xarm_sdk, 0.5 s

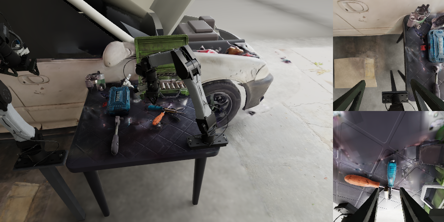R 300 -156 73, -4 -6 -100, 97 -25 -3, 45. L 273 431 309, 43 -1 -90, -2 -100 0, 92. Camera -593 -101 730, 76 -11 -64, -14 -99 0
right.set_servo_cartesian([300.1, -156.1, 73.0, -178.5, 4.0, 75.7])
right.set_gripper_position(413)
left.set_servo_cartesian([273.0, 431.4, 309.3, 179.9, -25.6, -1.3])
left.set_gripper_position(850)

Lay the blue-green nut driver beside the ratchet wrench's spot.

right.set_servo_cartesian([302.9, -160.9, 62.9, -179.2, 4.0, 73.6])
right.set_gripper_position(423)
left.set_servo_cartesian([273.2, 431.4, 309.5, 179.9, -25.6, -1.2])
